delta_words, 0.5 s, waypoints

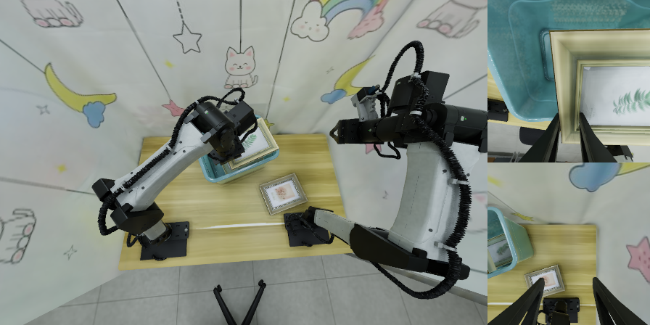R 340 412 251, -2 89 46, 100 0 5, 67. L -31 505 198, 8 99 9, 90 -11 41, 26. Camera 722, 4 94 33, 100 -4 0

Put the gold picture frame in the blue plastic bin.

R right 0 open 1 L left 29 down 71 away 12 tipnear 6 cw 1 tipleft 5 close 26
